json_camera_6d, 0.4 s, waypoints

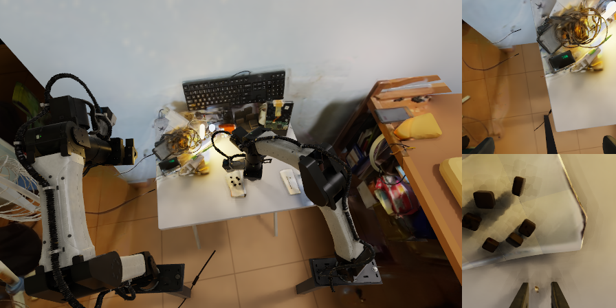R 84 89 943, 3 55 83, 12 -83 55, 21. L -317 4 667, 2 11 99, 100 -5 -1, 94. Camera 848, -2 -56 -83
{"right": {"position": [0.084, 0.089, 0.943], "rotation": [-0.993, -0.082, 0.090, 0.118, -0.829, 0.547], "gripper": 0.021}, "left": {"position": [-0.317, 0.004, 0.667], "rotation": [-0.053, -0.993, 0.110, 0.998, -0.054, -0.012], "gripper": 0.094}}

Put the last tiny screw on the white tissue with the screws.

{"right": {"position": [0.087, 0.094, 0.945], "rotation": [-0.992, -0.076, 0.098, 0.117, -0.824, 0.555], "gripper": 0.020}, "left": {"position": [-0.317, 0.004, 0.667], "rotation": [-0.053, -0.993, 0.109, 0.998, -0.055, -0.012], "gripper": 0.094}}
